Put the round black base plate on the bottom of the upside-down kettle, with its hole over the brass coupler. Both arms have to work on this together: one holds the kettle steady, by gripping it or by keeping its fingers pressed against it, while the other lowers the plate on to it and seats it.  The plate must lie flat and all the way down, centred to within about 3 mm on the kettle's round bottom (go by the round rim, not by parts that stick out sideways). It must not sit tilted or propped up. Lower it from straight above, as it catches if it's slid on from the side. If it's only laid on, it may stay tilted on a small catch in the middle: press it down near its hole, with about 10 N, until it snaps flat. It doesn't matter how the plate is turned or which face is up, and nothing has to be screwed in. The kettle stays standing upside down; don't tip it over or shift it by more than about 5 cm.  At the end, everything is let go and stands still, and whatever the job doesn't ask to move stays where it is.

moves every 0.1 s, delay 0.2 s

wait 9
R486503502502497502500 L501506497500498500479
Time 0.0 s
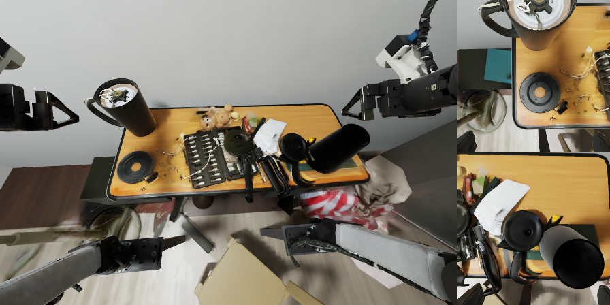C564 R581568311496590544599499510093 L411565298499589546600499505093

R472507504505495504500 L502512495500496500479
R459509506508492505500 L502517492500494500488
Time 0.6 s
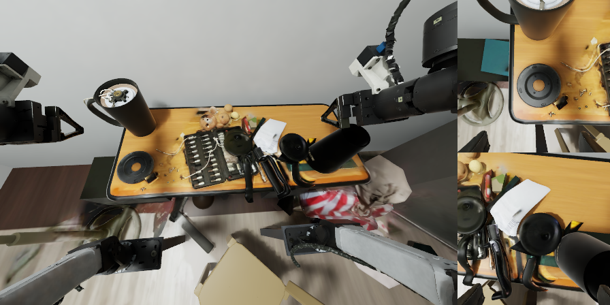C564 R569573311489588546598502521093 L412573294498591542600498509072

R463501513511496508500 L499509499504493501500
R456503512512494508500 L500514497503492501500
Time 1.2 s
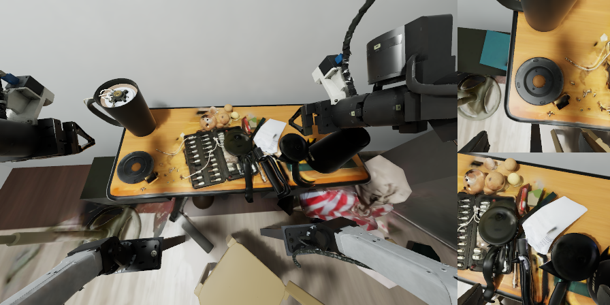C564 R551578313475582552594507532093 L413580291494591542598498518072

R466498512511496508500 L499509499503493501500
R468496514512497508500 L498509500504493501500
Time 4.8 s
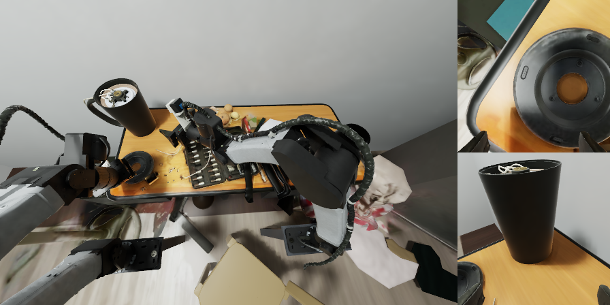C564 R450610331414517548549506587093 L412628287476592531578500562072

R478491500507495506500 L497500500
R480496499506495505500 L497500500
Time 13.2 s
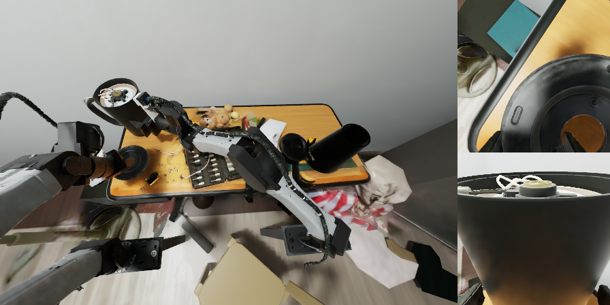C564 R420613343409506540540500591093 L408624294475591533580500560049

R499500500 L502449501500515499490
L503447502501515499490
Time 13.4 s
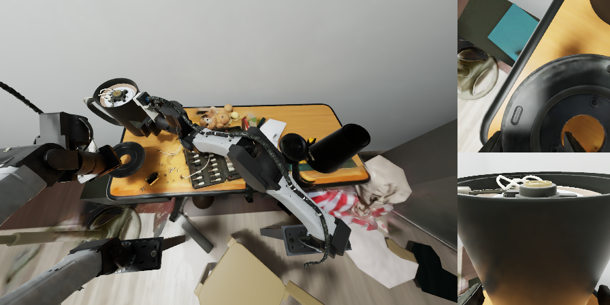C564 R420613343409506540540500591093 L408617294476591533583501556049

L503447503501515499490
L502448506501516499490
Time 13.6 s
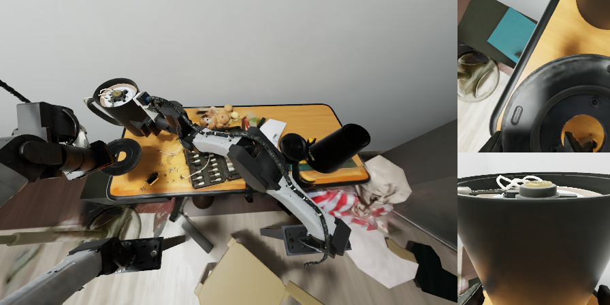C564 R420612343409505540540500591093 L407610294479592534586501551049

R500502500 L501449508501516499490
R500503500 L500453510501516499490
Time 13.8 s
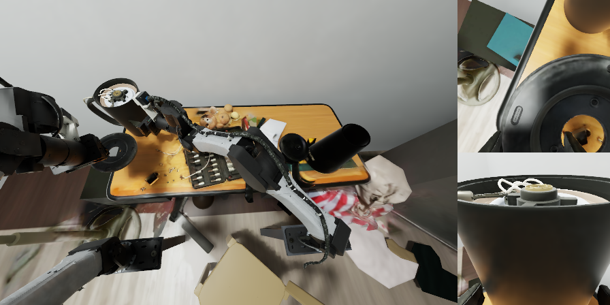C564 R420612343409505540540500592093 L407602295481591536589501545049

R500503500 L498460518500516499490
R500502500 L495465526500516499490
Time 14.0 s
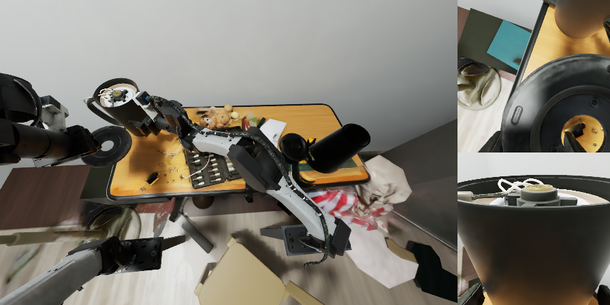C564 R420612343409505540540500592093 L406593297484591538593501538049

R500503500 L494470531501516499490
R500502500 L492478536502516499490
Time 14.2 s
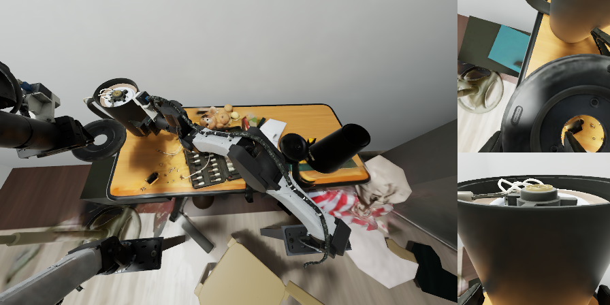C564 R420612343409505540540500592093 L405589299486592538594501533049

R500502500 L491483539503516499490
R500502500 L490487542503516499490
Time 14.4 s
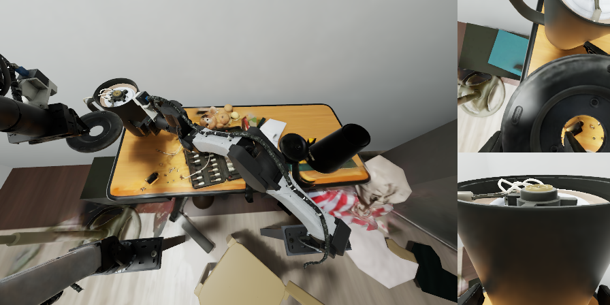C564 R420612343409505540540500592093 L403586304488592537596501527049

R500502500 L489489545504516499490
R500502500 L490490543504516499490
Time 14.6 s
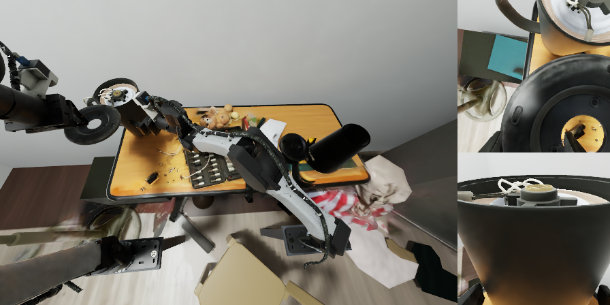C564 R420612343409505540540500592093 L401585310491593537598501520049

R500502500 L492490539505514499490
R500502501 L494490532505512499490
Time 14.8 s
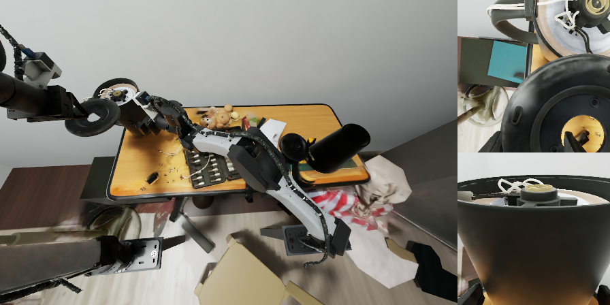C564 R420612343409505540540500592093 L399585317494593537599501514049

R500502500 L496490526505510499490
R500502500 L497490522505509499490
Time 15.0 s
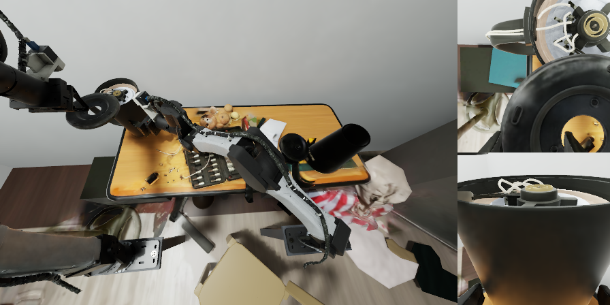C564 R420612343409505540540500591093 L396585324497593537600501506049

R500502500 L497490519505507499490
R500502500 L498491517504506499490
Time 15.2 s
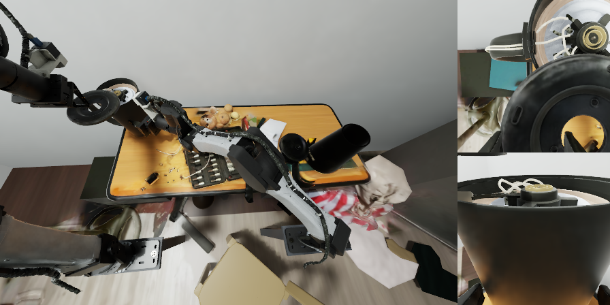C564 R420612343409505540540500591093 L396585326498593537600501504049

R500502500 L498491516504505499490
R500502500 L498491515504505499490
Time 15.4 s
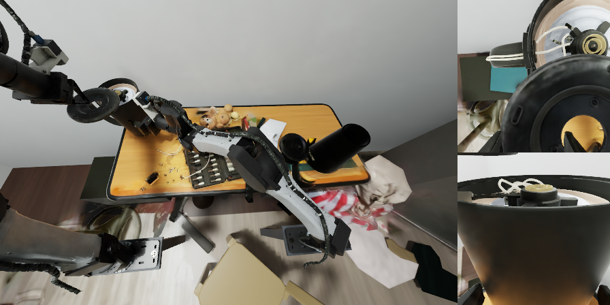C564 R420612343409505540540500591093 L395585328499593537600501501049

R500502501 L498491514504505499490
R500502501 L498491514504504498490
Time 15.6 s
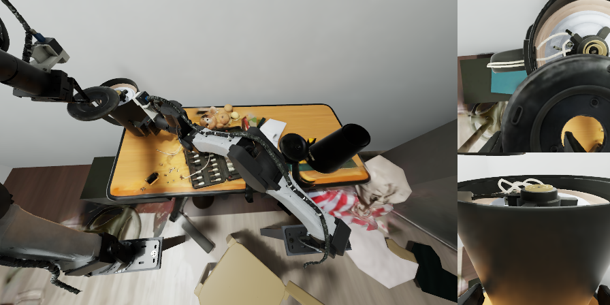C564 R420612343409505540540500591093 L394585330500593537600501498049

L499491512505504498490
L500492509505503498490
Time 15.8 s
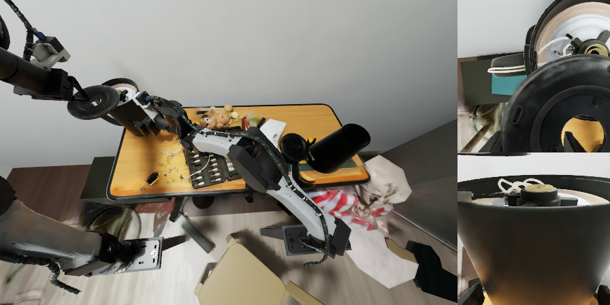C564 R420612343409505540540500591093 L394585331500593537600501497049

L501492507504502499490
L501492506504502499490
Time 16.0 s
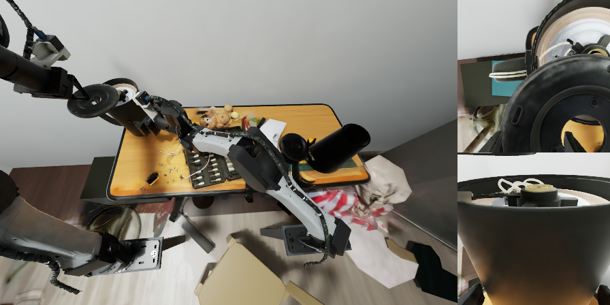C564 R420612343409505540540500591093 L393585332501593537600500496049

L501491506504501499490
L501491507504501499490
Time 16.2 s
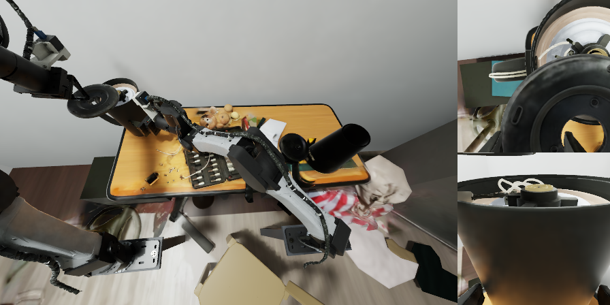C564 R420612343409505540540500591093 L393585332501593537600500495049

L501492506504501499490
L501496505503501499490
L500499502
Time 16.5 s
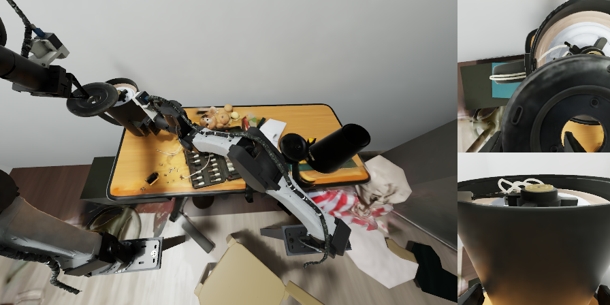C564 R420612343409505540540500591093 L394584333502592539600500495049

L499499502
L499499502
